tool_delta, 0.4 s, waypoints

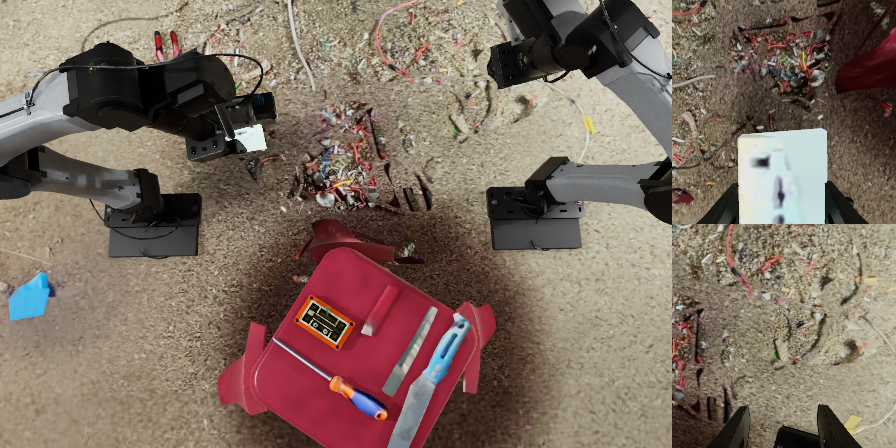R 286 762 443, -13 91 39, 96 1 29, 44. L -159 731 306, 40 90 16, 16 10 -98, 51. Camera 1019, 0 98 21, 100 0 0

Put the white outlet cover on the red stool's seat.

R534600568474499556501 L550577495487500520459
